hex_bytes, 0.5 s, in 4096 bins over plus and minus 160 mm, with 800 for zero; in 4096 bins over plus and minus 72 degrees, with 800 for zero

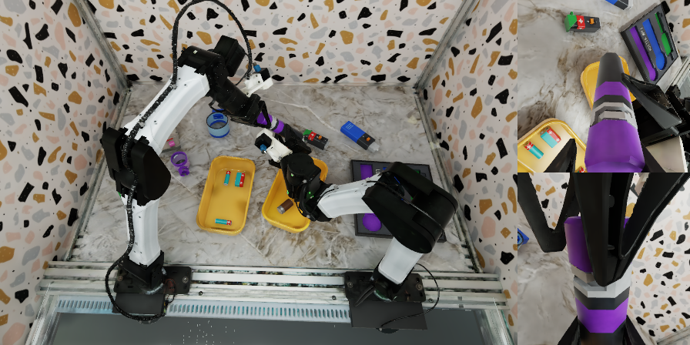R 54 649 502, -17 2 99, 70 -70 13, 35. L -6 608 500, 61 79 -3, 64 -52 -57, 48. Camera 842, -2 87 50, 100 2 0

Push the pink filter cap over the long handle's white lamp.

804801805800800800C6378A81465C8057C08127AD
